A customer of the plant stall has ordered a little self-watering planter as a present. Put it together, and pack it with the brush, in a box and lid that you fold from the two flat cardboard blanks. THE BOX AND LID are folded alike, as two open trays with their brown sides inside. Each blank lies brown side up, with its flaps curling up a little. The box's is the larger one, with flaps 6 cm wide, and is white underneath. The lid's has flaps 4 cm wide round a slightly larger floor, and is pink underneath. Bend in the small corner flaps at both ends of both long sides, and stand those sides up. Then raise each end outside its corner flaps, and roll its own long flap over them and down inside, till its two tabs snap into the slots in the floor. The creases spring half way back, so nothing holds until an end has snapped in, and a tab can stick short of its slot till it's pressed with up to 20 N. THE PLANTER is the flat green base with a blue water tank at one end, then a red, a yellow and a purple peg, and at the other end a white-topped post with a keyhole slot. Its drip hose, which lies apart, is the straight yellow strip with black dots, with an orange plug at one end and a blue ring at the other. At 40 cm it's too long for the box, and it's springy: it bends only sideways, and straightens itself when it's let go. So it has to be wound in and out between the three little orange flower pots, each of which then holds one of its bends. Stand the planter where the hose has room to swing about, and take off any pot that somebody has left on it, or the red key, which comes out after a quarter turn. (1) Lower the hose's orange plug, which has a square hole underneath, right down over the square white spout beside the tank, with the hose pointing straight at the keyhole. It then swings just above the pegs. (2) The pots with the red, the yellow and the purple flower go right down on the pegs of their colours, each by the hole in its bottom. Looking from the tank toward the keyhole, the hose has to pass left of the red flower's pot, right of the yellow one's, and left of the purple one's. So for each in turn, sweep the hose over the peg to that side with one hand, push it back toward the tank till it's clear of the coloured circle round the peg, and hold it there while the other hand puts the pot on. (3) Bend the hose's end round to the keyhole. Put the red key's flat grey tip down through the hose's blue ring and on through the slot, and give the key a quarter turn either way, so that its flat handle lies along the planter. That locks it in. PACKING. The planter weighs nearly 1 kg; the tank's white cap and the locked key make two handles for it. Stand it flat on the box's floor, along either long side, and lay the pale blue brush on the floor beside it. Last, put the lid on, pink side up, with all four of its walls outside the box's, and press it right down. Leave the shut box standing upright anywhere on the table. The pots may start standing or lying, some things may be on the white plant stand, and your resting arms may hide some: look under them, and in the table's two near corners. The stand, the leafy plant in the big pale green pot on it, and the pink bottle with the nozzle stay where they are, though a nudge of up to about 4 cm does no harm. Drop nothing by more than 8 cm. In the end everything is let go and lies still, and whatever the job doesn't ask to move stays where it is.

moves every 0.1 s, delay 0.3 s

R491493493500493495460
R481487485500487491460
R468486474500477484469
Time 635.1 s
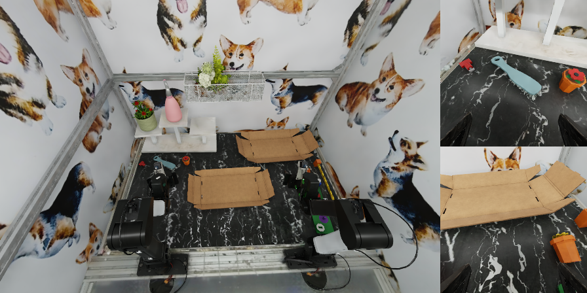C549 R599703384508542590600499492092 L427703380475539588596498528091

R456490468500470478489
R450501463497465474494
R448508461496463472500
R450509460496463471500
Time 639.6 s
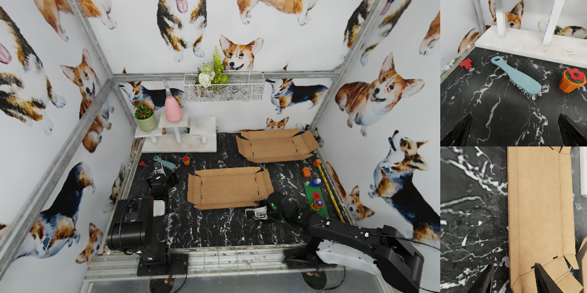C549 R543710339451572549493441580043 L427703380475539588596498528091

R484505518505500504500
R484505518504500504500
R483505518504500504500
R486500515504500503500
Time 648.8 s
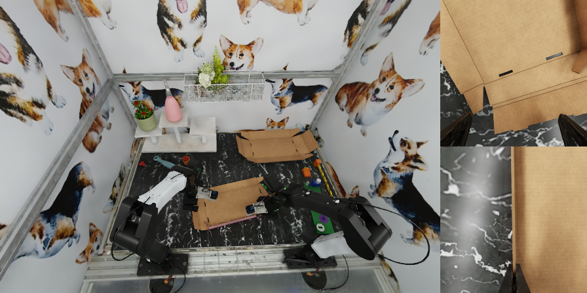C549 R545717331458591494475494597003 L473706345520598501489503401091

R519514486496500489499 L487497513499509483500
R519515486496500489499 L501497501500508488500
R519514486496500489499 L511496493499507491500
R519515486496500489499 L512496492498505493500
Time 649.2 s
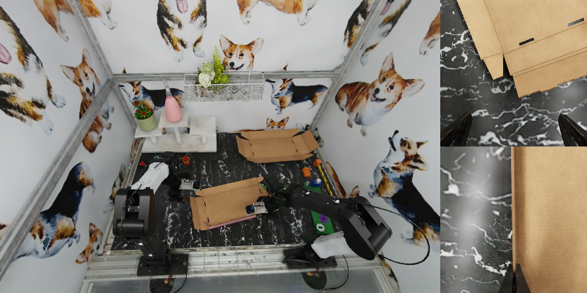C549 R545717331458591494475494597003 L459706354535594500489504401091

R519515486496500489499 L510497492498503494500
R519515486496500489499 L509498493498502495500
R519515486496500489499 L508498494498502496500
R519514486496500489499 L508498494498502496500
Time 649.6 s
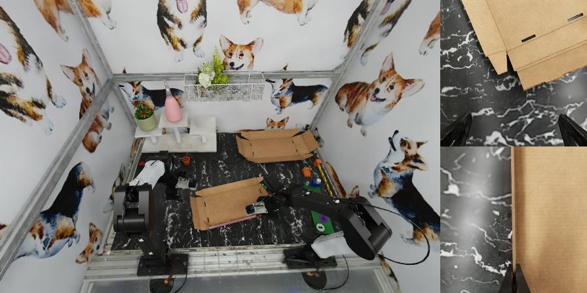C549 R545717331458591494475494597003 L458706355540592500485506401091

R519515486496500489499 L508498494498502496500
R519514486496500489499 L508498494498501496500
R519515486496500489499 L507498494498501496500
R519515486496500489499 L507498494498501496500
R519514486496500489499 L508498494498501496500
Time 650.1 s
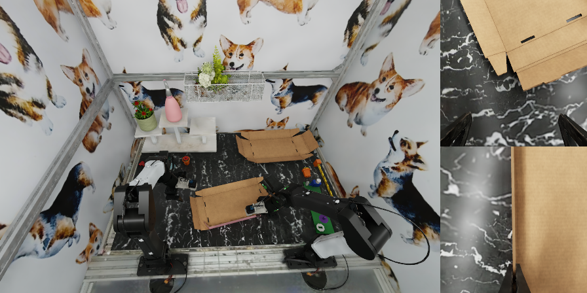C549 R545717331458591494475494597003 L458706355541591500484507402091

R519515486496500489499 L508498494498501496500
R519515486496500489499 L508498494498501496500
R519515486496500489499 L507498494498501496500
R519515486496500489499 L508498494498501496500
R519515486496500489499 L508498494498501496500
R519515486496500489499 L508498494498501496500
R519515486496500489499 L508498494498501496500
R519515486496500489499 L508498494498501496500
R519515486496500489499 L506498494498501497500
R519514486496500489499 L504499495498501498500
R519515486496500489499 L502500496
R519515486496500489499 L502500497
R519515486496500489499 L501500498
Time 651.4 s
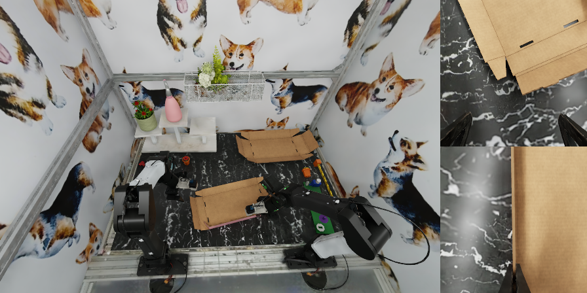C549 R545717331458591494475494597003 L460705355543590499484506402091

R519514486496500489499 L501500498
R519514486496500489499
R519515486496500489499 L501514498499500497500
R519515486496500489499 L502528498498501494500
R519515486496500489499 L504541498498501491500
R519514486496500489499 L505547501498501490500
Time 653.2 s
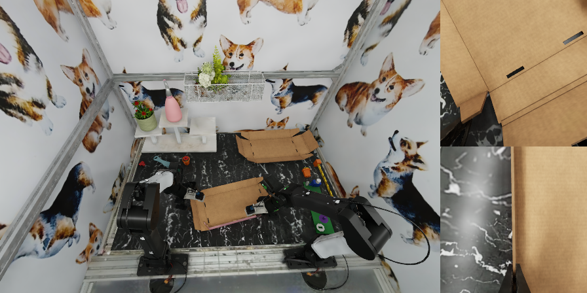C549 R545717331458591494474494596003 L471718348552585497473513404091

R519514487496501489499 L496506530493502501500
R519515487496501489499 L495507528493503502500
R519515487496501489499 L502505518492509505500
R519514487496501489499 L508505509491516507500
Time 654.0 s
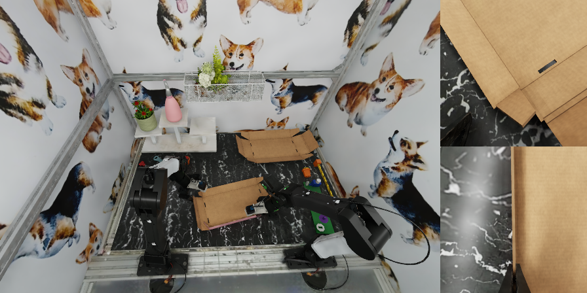C549 R545717331458591494474494596003 L473720360549586484464504407091

R519515487496501489499 L501495476507502498500
R519514487495502489499 L503492478508501497500
R518514488495502489499 L505494476504501498500
R518514489495503489499 L507497474
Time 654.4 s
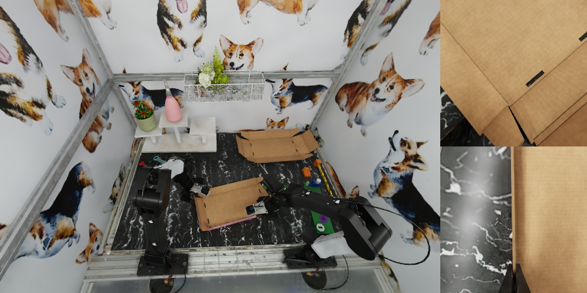C549 R545717331459591494473494596003 L475721355546586481457503410091

R518514489495504490499 L507499477497500499500
R518514489495504490499 L506500479496500499500
R518514489495504490499 L504500483496500499500
R518514489495504490499 L504501483495500499500
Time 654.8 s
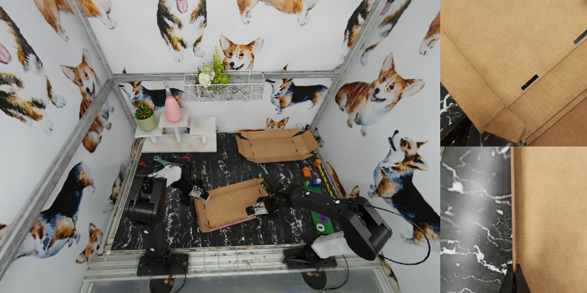C549 R545717331459591494472494596003 L476718351547587489457512411091

R518514489495504490499 L504501484495500499500
R518514489495504490499 L503501484495501499500
R518514489495504490499 L503501484495501499500
R518514489495504490499 L503500484494501499500
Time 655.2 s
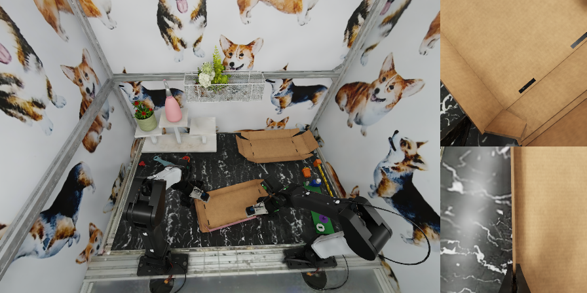C549 R545717331459591494472494596003 L476718350548587490458513410091

R518514489495504490499 L503500484494501499500
R518515489495504490499 L503500484494501499500
R518514489495504490499 L503500484494501499500
R518514489495504490499 L503500484494501499500
R518514489495504490499 L503500484495501499500
R518514489495504490499 L503501485495501499500
R518514489495504490499 L502501488495500500500
R518514489495504490499 L500502491496500500500
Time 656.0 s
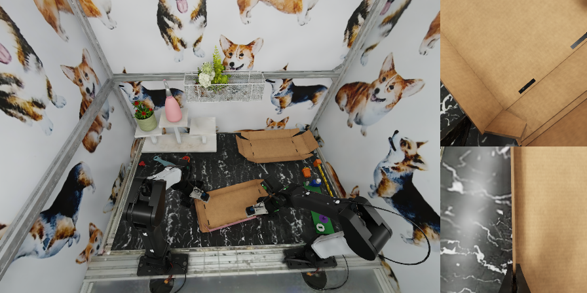C549 R545717331459591494472494596003 L477718350548587490458513410091

R518514489495504490499 L499502493497500501500
R518514489495504490499 L499502493497500501500
R518514489495504490499 L499502493497500501500
R518515489495504490499 L499502493497500501500
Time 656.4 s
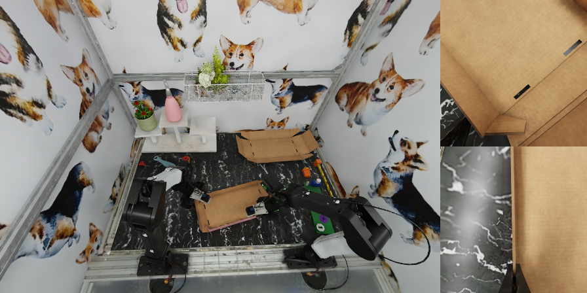C549 R545717331459591494472494596003 L477718348549587488457512410091

R518515489495504490499 L499502493497500501500
R518514489495504490499 L500501488496495501500
R518514489495504490499 L501500484495489501500
R518514489495504490499 L502498485495484503500
R518514490495505490499 L503497488495481505500
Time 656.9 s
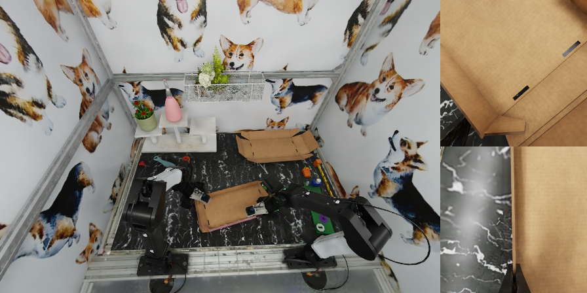C549 R545717331459591494472494596003 L478718347549586487457511410091

R518514492495507490499 L506497495494478508500
R517514493495508490499 L507497500494476509500
R516514493495508490499 L507496504492478512500
R516514493495508490499 L507496505490480514500
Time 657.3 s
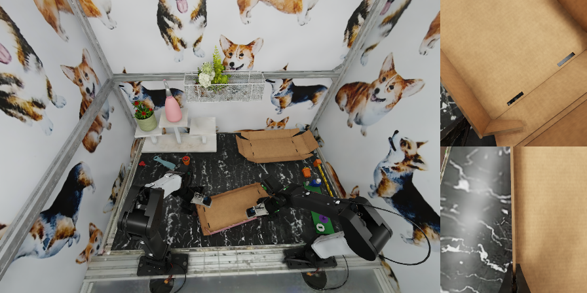C549 R546717329460591492468494594003 L479718341548587489469505405091

R517514494495508490499 L506494507488485518500
R517514494495508490499 L505494508486488520500
R517514494495508490499 L504492509482490516500
R516514493495508490499 L503490510480491512500
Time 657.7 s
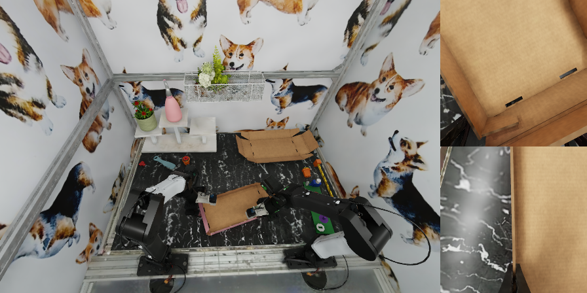C549 R546717329460591492468494594003 L480716340538592489486494401091

R516514493495508490499 L505491509484489510500
R517514494495508490499 L507493509490487511500
R517514494495508490499 L509498508500485513500
R517514494495508490499 L510502508507484515500
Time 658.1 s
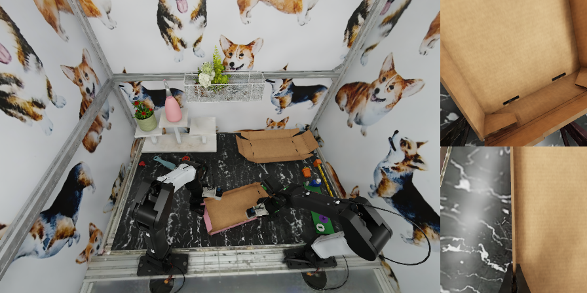C549 R546717329460591492468494594003 L482714341524593472496472404091

R516514493495508490499 L509505509513483516500
R516514493495508490499 L507506510517483516500
R517514494495508490499 L502506514514479512500
R517514494495508490499 L498504517511475508500
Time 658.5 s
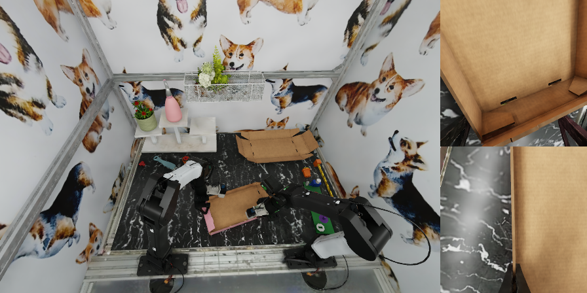C549 R546717329460591492468494594003 L484713341514595471512470406091

R517514494495508490499 L493503520508471504500
R516514493495508490499 L488502523507469504500
R516514493495508490499 L485501523507468503500
R517514494495508490499 L483500524507467503500
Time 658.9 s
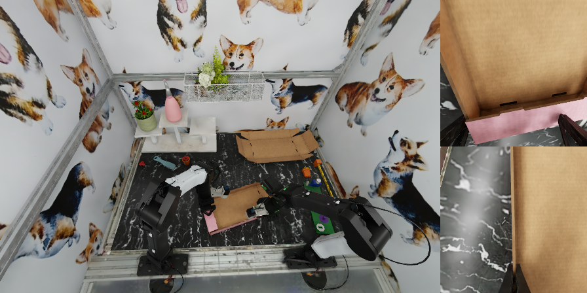C549 R546717329460591492468494594003 L485715341506598481530480407091

R517514494495508490499 L484500523507468502500
R517514494495508490499 L487500525508468501500
R516514493495508490499 L489500526509469500500
R517514493495508490499 L490500527510469500500
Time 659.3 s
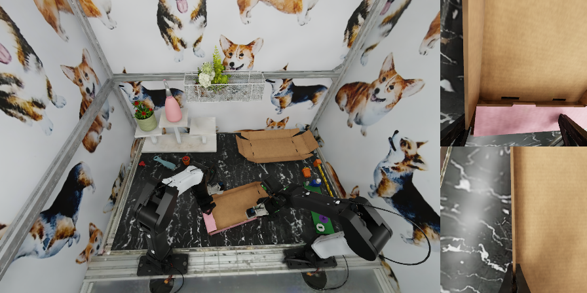C549 R546717329460591492468494594003 L482715340508598480555479419091

R517514494495508490499 L492500527511469500500
R517514494495508490499 L493500528511469499500
R517514494495508490499 L494500527513468499500
R517514493495508490499 L494501526514468499500
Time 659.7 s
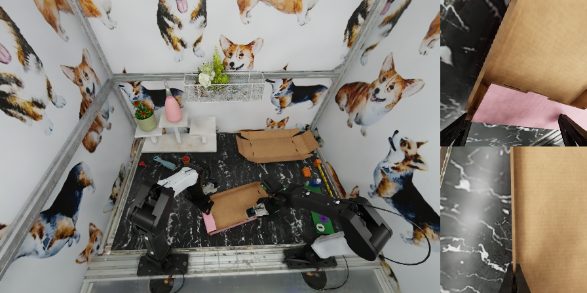C549 R546717329460591492468494594003 L479715338513597478575476438091

R517514493495508490499 L496500524516468499500
R516514493495508490499 L497500523517468499500
R517514493495508490499 L497500522518468499500
R517514494495508490499 L498500521518468499500
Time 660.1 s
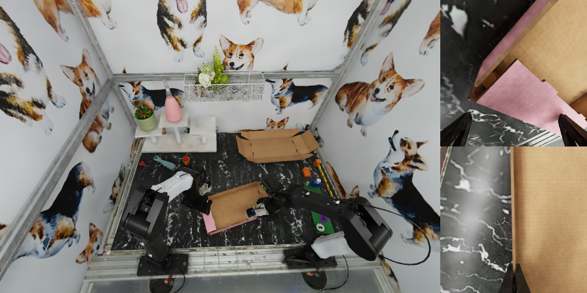C549 R546717329460591492468494594003 L477716335518597482589476461091

R517514494495508490499 L498500521518468499500
R517514494495508490499 L498500520517468499500
R517514493495508490499 L498499520517468499500
R517514493495508490499 L498499519516468500500
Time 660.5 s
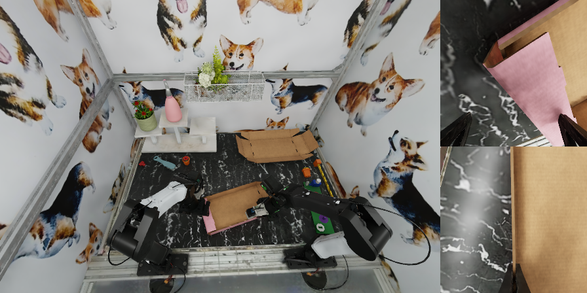C549 R546717329460591492468494594003 L476716331524597493596476486091

R517514493495508490499 L498498522514475501500
R517514494495508490499 L497498526512483501500
R517514494495508490499 L497497528511489502500
R517514493495508490499 L496497529511492502500
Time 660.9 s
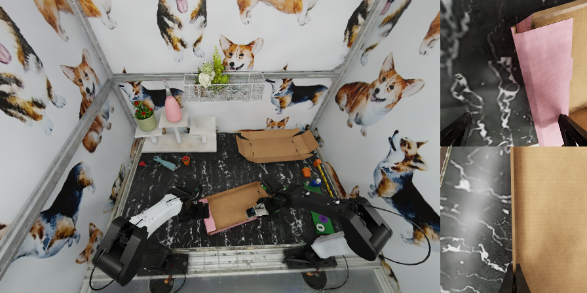C549 R546717329460591492468494594003 L477716328526596506596474509091

R516514493495508490499 L496497529512493502500
R516514493495508490499 L496497530512494502500
R517514494495508490499 L497497529512494502500
R517514494495508490499 L497497529512495502500
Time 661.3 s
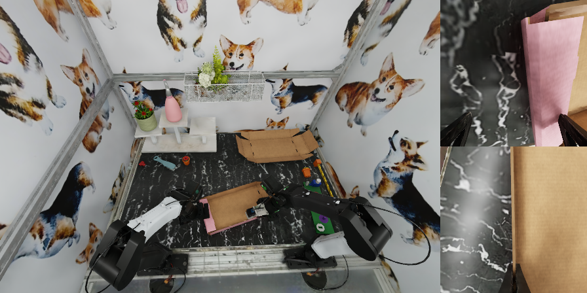C549 R546717329460591492468494594003 L477717327525596507595474516091

R517514494495508490499 L497497529512495502500
R517514493495508490499 L497497530512495502500
R517514493495508490499 L497497530512495502500
R517514493495508490499 L497497529513495502500
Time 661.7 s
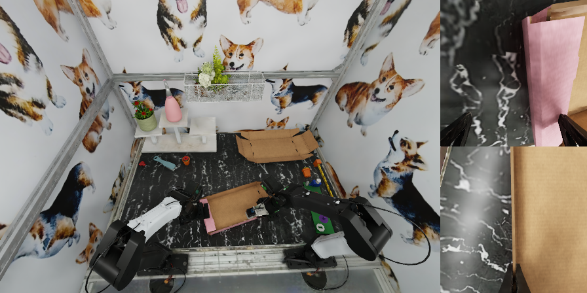C549 R546717329460591492468494594003 L477717327526596507595474517091

R517514494495508490499 L497497529513495502500
R517514494495508490499 L497497529512495503500
R517514494495508490499 L496496530512495503500
R517514493495508490499 L496496530512495503500
R517514493495508490499 L496496530512495503500
R517514493495508490499 L496496530512495503500
R517514493495508490499 L496496530512495503500
R517514493495508490499 L497496528512496503500
R517514493495508490499 L496496526511496503500
R517514493495507490499 L497496523510496502500
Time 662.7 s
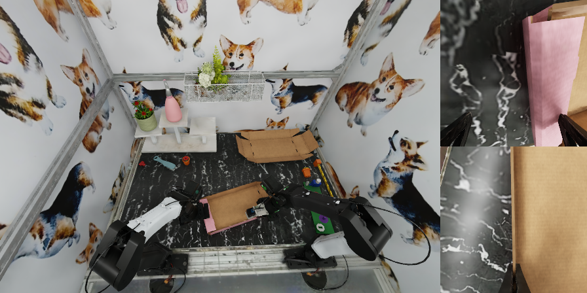C549 R546717329460591492468494595003 L477717327526596507595473517091

R517514493495506491499 L497496521509497502500
R517514492496506491499 L497496520508497502500
R517514492496506491499 L497496519508497502500
R517514491495505491499 L497496519508497502500
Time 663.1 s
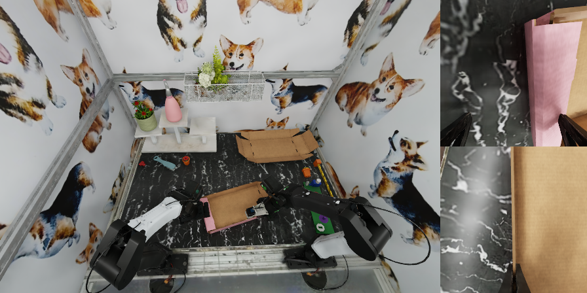C549 R546717330460591493469494595003 L477717329525596510595474518091

R517514492495506491499 L505495519510495496460
R517514492496505491499 L513494518511494491460
R517514491495505491499 L517495516512492488460
R517514491495505491499 L518498511511491487474
R517514490495505491499 L516500509509492494483
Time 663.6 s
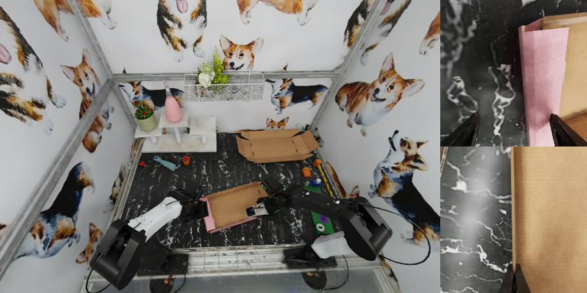C549 R545717330460591493470494595003 L479716331528595514594470518063

R517514491495505491499 L514502507506492501500
R517514491495505491499 L510504506504493511500
R517514491495505491499 L508505505502492517500
R517514491495505491499 L504503507502493521500
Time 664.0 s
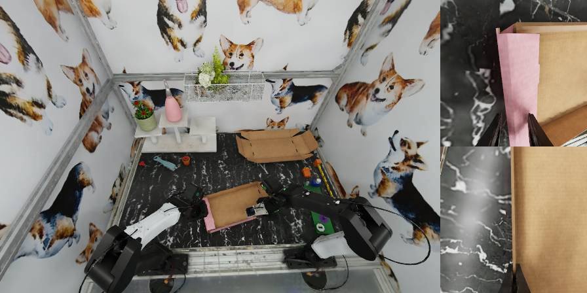C549 R545717330460591493470494595003 L484716332535591523589460521027

R517514491495505491499 L501502507502495523500
R517514491495505491499 L501501507502496523500
R517514491495505491499 L501501507502497523500
R517514491495505491499 L500499507503497516500
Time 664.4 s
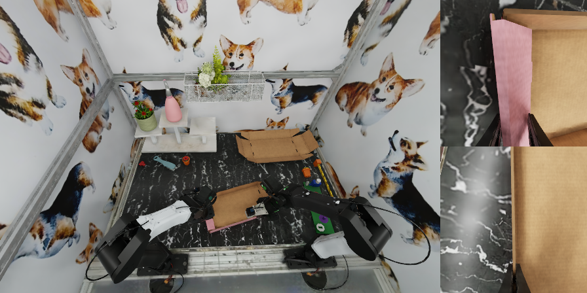C549 R545717330460591493470494595003 L486718332516596523594478525027

R517514491495505491499 L500497506503498508500
R517514491495505491499 L500496506504498502500
R517514491495505491499 L502496507504499500500
R517514491495505491499 L502496507504499500500
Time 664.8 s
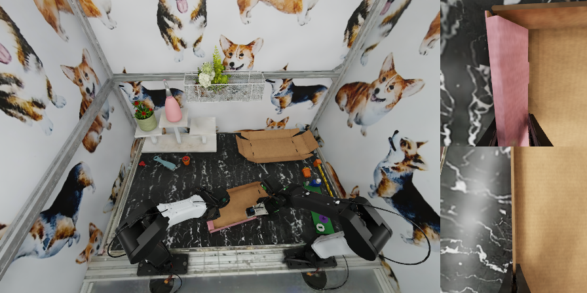C549 R545717330460591493470494595003 L486720332494598521596500526027

R517514491495505491499 L502496507503500500500
R517514491495505491499 L502496507503500500500
R517514491495505491499 L502496507503500500500
R517514490495505491499 L502496507503500500500
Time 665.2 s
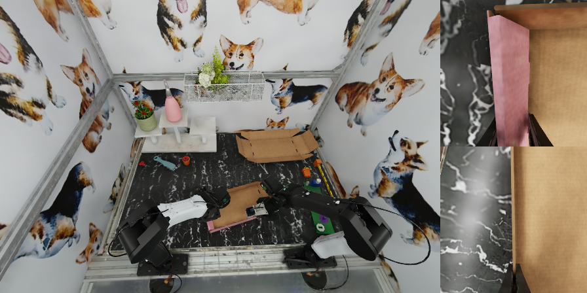C549 R545717330460591493470494595003 L486720332493597521596500528027

R517514491495505491499 L502496507503500500500
R517514491495505491499 L502496507503500500500
R517514491495505491499 L502496507503500500500
R517514491495505491499 L502496507503500500500
R517514491495505491499 L502496506503500500500
R517514491495505491499 L502496506503500500500
R517514490495504491499 L503496505
R517514490495504491499 L503496505
R517514490495504491499 L503496505
R517514490495504491499 L503497505
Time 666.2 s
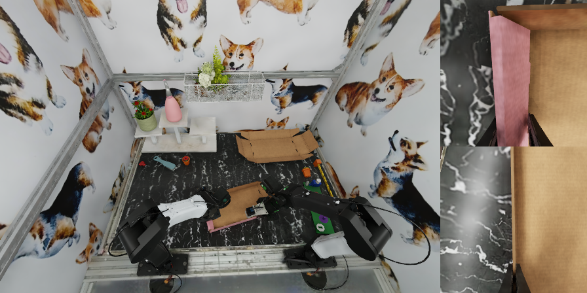C549 R545717330460591493471494595003 L486720332493597522596501528027

R517514490495504491499 L503497505
R517514490495504491499 L503497505
R517514490495504491499 L503497504
R517514490495504491499 L503497504
R517514490495504491499 L503497504
R517514490495504491499 L503497504
R514511492496503492532 L500498504502501499473
R511507493497502494532 L497499502502501499473
R505501495498501498522 L496500500501501499489
R495491500500500504500 L494501499501500499493
R491487503501499506500 L492504495499500500493
R488484504502499508500 L491507492497500500493
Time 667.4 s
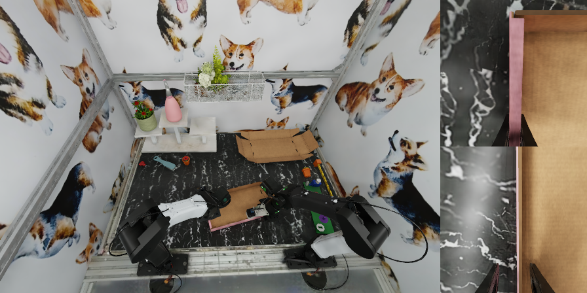C549 R549720329467594493472497596033 L486719333492597524596501528008

R488484504502499508500 L492506492
R488485504502499508500 L492506492
R489485503502499508500 L492506492
R489486503502499507500 L492506492
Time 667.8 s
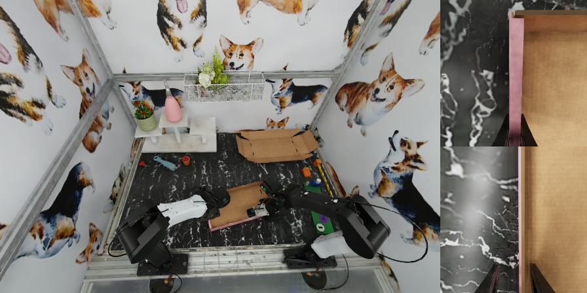C549 R549720329467594493472497596033 L486720333492597524596501528008

R489486503502499507500 L493505492
R489486503501499507500 L493505492
R489486503501499507500 L493505492497501501493
R489487503501499507500 L494505493497501501493
R490488502501499507500 L494505493497501501493
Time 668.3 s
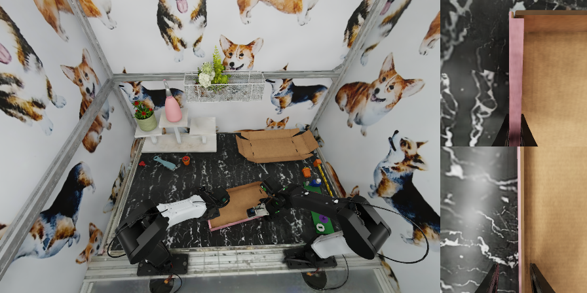C549 R549719330467594493472497596033 L485720333493597524596500528008

R490488501501499507500 L494505493497501501493
R490488501501499507500 L494505493497501501493
R490488501501499507500 L494505493497501501493
R491488502501499507500 L494505493497501502493
R491488501501499507500 L494505493497501502493
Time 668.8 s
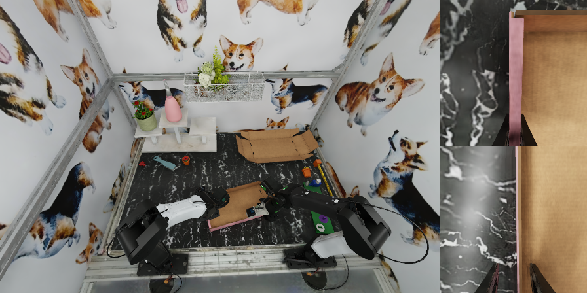C549 R548719330466594494472496596033 L485720333493597524596500528008

R491489501501499506500 L494505493497501502493
R492491501500499505500 L494505493497501502493
R492491501500499505500 L495505493497501503493
R492491501500499505500 L494505493497501503493
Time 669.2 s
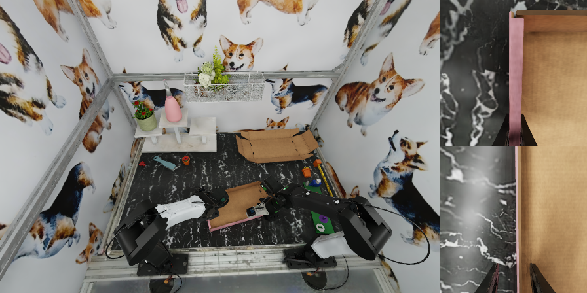C549 R548718330465594494472496596033 L485720333494597524596499528008

R492492501500499505500 L494505493497501503493
R493492501500499505500 L494505493497501503493
R493492501500499505500 L494505493497501503493
R493492501500499505500 L495505493497501503493
R493492501500499505500 L495505493497501503493
R493492501500499505500 L495505493497501503493
R494493501501499504500 L495505493497501503493
R496494501 L495505493497501503493
R497497500 L495505493497501503493
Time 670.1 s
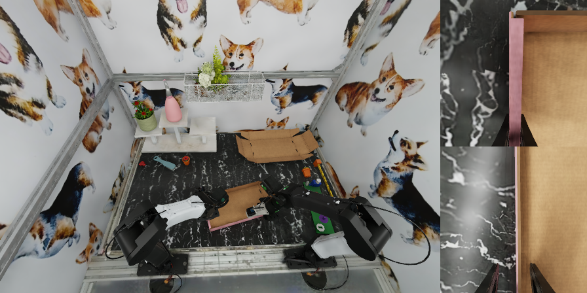C549 R547718330464593494472495596033 L485720333494597524596499528008

R507498504499500501500 L495505493497501503493
R517499507498500501500 L495505494497501503493
R525499510497500500500 L495505493497501503493
R527501507496498500500 L495505494497501503493
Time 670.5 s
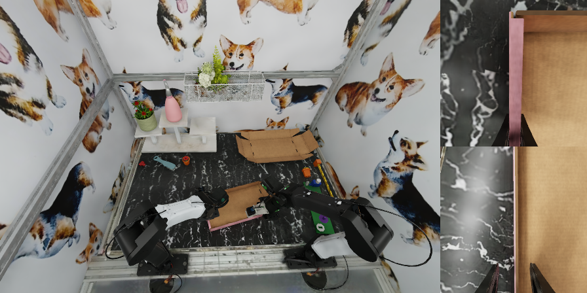C549 R546716330461592494471494596033 L485720333494597524596499528008

R527502504495497500500 L495505493497501503493
R528504502494496499500 L495505494497501503493
R528505501494496499500 L495505494497501503493
R528505500495496499500 L495504494497501503493
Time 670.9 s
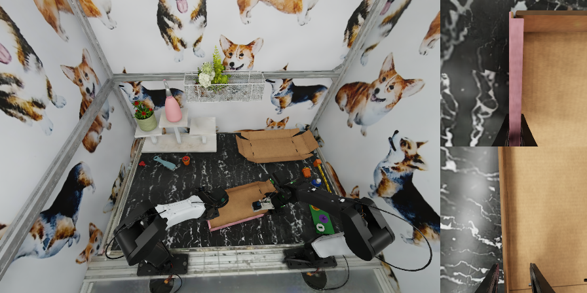C549 R554715336460591495475494597033 L485720333494597524596499528008

R523505503495496500500 L495505493497501503493
R519505506496495500500 L495505494497501503493
R507505513496495500500 L495504494497501503493
R498504518497496500500 L495504494497501503493
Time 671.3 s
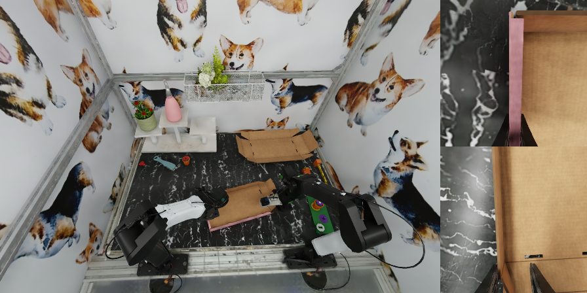C549 R563716339460591493475497597033 L485720333494597524596499528008

R490502523498497500500 L495504494497501502493
R486500526 L496504494498502502493
R486492528 L496504494497502502493
R487485528 L496504494497502502493
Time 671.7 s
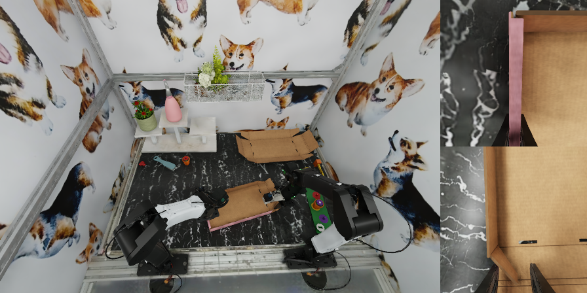C549 R566716345460591489473500596033 L485720333494597524596499529008

R489481528496501499500 L496504494497502503493
R490481525494501499500 L496504494497502503493
R490491526492501498500 L496504494497502502493
R489499530491501498500 L496504494497501502493
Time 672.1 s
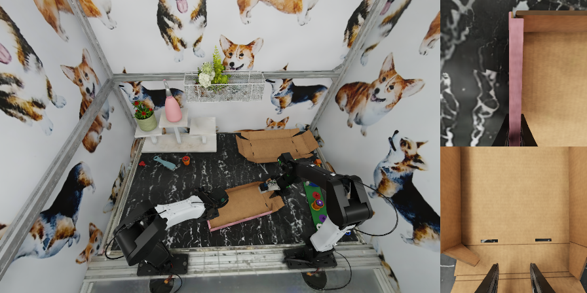C549 R562711358459591493471494595033 L485720333494597524596499529008

R488506534491501498500 L496504494497501502493
R488508536491501498500 L496504494497501502493
R489510535492501498500 L496504494497501502493
R489511534492501498500 L496505494497501502493
